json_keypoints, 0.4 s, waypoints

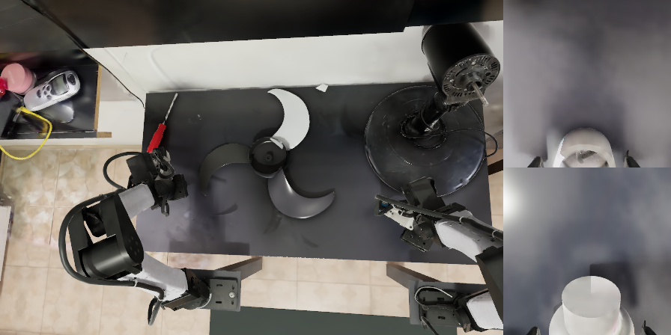R 178 -231 26, -1 0 -100, 89 -46 -1, 61. L 277 424 17, 22 5 -97, 22 -97 0, 48. Camera 147 0 1081, 17 18 -97, 3 -98 -18
{"right": {"points": [179.4, -230.1, 145.6, 142.4, -211.8, 25.8, 214.1, -249.3, 25.3]}, "left": {"points": [250.7, 418.1, 134.1, 284.9, 391.1, 17.3, 269.8, 457.1, 17.2]}}

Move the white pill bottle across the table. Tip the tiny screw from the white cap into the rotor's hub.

{"right": {"points": [179.6, -230.2, 145.3, 142.7, -212.0, 25.6, 213.9, -249.1, 25.0]}, "left": {"points": [255.8, 419.4, 136.8, 291.3, 392.4, 20.3, 277.3, 458.6, 20.4]}}
